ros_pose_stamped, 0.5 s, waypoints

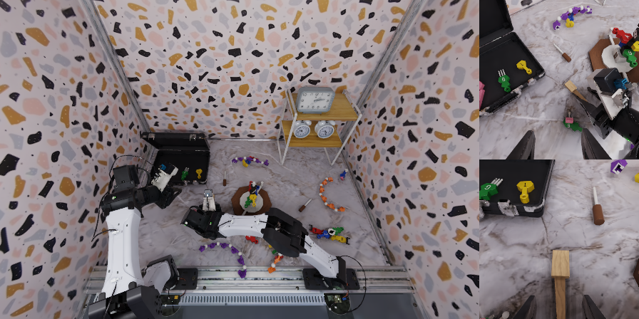R 286 174 49, 84 6 -54, 7 -100 0, 38. L 256 288 238, 61 -45 -65, -59 -80 0, 43. Camera -129 62 879, 64 -2 -77, 0 -100 2
right_pose: {position: {x: 0.2865, y: 0.1744, z: 0.0486}, orientation: {x: -0.877, y: -0.032, z: -0.479, w: 0.020}}
right_gripper: {position: 0.0376}
left_pose: {position: {x: 0.2563, y: 0.2879, z: 0.2380}, orientation: {x: 0.862, y: -0.285, z: 0.398, w: 0.129}}
left_gripper: {position: 0.0425}

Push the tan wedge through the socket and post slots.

right_pose: {position: {x: 0.2868, y: 0.1727, z: 0.0337}, orientation: {x: -0.864, y: -0.018, z: -0.503, w: 0.012}}
right_gripper: {position: 0.0385}
left_pose: {position: {x: 0.2560, y: 0.2879, z: 0.2384}, orientation: {x: 0.860, y: -0.287, z: 0.400, w: 0.130}}
left_gripper: {position: 0.0429}
